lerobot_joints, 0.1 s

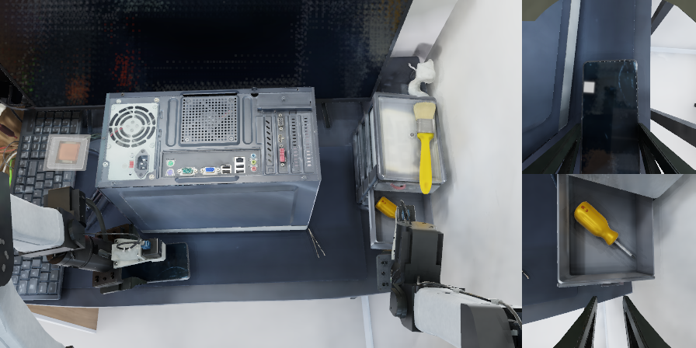R joints -4 83 7 13 12 -6, 211 -302 94, 42 -25 -87, -7 -97 24, 35. L joints 10 117 35 -12 29 97, 227 206 47, 2 -49 -87, -100 -6 1, 74. Camera 43 -28 952, 38 -1 -93, -2 -100 0
{"right_j1.pos": -3.9, "right_j2.pos": 83.2, "right_j3.pos": 7.4, "right_j4.pos": 12.5, "right_j5.pos": 12.5, "right_j6.pos": -5.9, "right_grip.pos": 38, "left_j1.pos": 10.0, "left_j2.pos": 117.1, "left_j3.pos": 34.7, "left_j4.pos": -11.7, "left_j5.pos": 29.4, "left_j6.pos": 97.2, "left_grip.pos": 80}

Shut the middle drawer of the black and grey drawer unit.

{"right_j1.pos": -4.5, "right_j2.pos": 85.5, "right_j3.pos": 7.3, "right_j4.pos": 17.0, "right_j5.pos": 11.8, "right_j6.pos": -7.2, "right_grip.pos": 47, "left_j1.pos": 10.1, "left_j2.pos": 117.8, "left_j3.pos": 35.3, "left_j4.pos": -11.8, "left_j5.pos": 29.2, "left_j6.pos": 97.3, "left_grip.pos": 68}
